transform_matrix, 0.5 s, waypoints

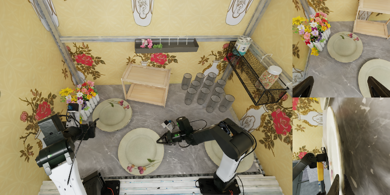R 228 -11 45, -8 92 -39, 15 -37 -92, 7. L 203 336 320, 79 -3 -61, -4 -100 1, 89. Camera -125 61 887, 64 0 -77, -2 -100 -1
right matrix: 0.986 0.147 -0.084 0.228 0.134 -0.372 0.918 -0.011 0.104 -0.916 -0.387 0.045; gripper: 0.007
left matrix: 0.610 -0.036 0.792 0.203 -0.017 -0.999 -0.033 0.336 0.792 0.007 -0.610 0.320; gripper: 0.089

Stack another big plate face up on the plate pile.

right matrix: 0.995 0.066 -0.071 0.227 0.088 -0.296 0.951 -0.017 0.042 -0.953 -0.300 0.109; gripper: 0.000
left matrix: 0.610 -0.037 0.791 0.203 -0.017 -0.999 -0.034 0.336 0.792 0.008 -0.610 0.320; gripper: 0.090
